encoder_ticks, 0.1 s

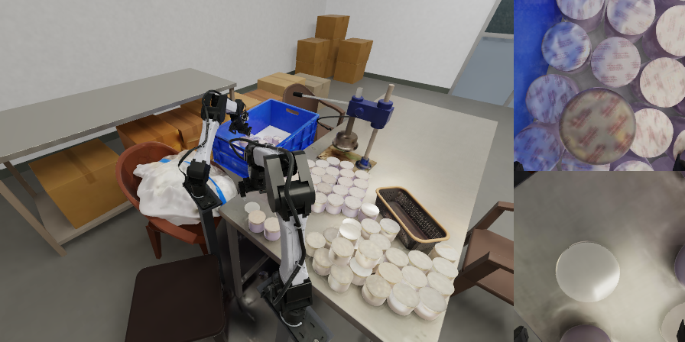R joints 69 109 84 -53 1 0, 150 79 87, 8 20 -98, 93 -37 0, 92. L joints 39 139 109 -33 4 7, 450 648 6, 38 23 -89, 51 -86 0, 92. Camera -232 -451 732, 46 63 -62, 81 -59 0
2828,3294,3006,1450,2056,2049,92,2489,3633,3285,1669,2093,2128,92

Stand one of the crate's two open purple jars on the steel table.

2835,3301,3007,1456,2052,2041,92,2494,3643,3292,1669,2089,2119,92
